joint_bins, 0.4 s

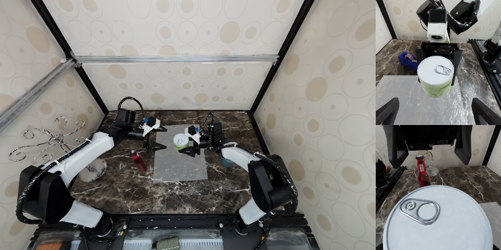R joints 19 95 55 5 -64 -30, 320 -36 193, 5 97 -24, 100 -6 -4, 74. L joints -19 91 71 -26 61 42, 317 46 254, 4 -94 -34, -100 -4 1, 94. Camera -58 -57 797, 64 -1 -77, -1 -100 1

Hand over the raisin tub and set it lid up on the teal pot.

102 107 99 140 129 131 170 138 103 116 119 112 123 255
